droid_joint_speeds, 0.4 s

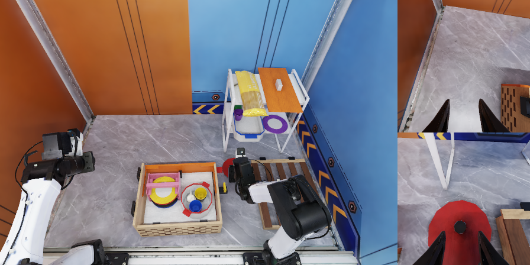R joints 19 93 30 25 15 11, 376 -225 52, 80 -1 -60, 0 -100 3, 45. L joints 10 63 63 -51 0 0, 291 357 238, 62 11 -77, 18 -98 1, 40. Camera -140 -52 891, 65 0 -76, -1 -100 -1

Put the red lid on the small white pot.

[0.00, 0.04, 0.02, -0.02, 0.00, 0.00, 0.54, 0.00, 0.00, 0.00, 0.00, 0.00, 0.00, 0.59]
